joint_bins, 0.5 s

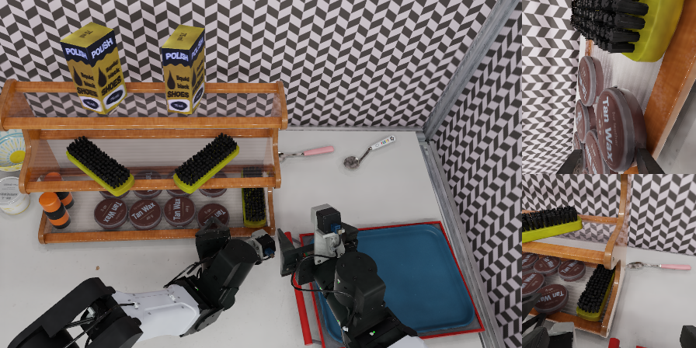R joints 25 71 27 29 9 2, 362 -167 184, 93 25 -28, 27 -96 0, 92. L joints -49 126 68 23 -46 55, 427 -6 56, 91 3 -41, -40 -17 -90, 39. Camera 9 -3 895, 55 -11 -83, -6 -99 9

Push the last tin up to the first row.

128 128 128 128 128 128 252 134 134 137 128 131 128 110
